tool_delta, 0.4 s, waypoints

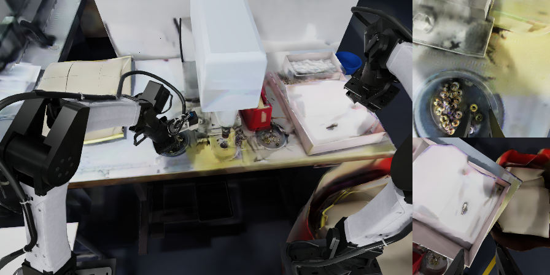R 419 527 492, 33 91 26, 64 -2 -77, 34. L -89 700 476, 38 91 18, 38 2 -92, 19. Camera 716, 1 81 59, 100 -1 0

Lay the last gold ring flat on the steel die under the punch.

R500500500500500500501 L495491512496499503501
